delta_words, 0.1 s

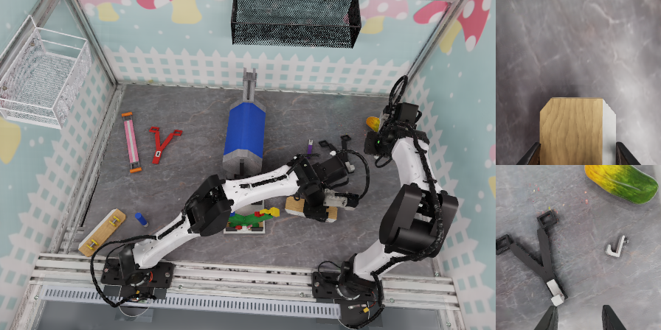R 412 805 525, 10 87 49, 98 0 -21, 35. L 244 885 341, 42 90 -10, -23 0 -97, 55. Camera 944, 1 87 49, 100 -1 0

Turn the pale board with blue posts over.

R right 0 tipaway 0 close 1 L left 1 down 9 away 3 tipaway 1 close 41
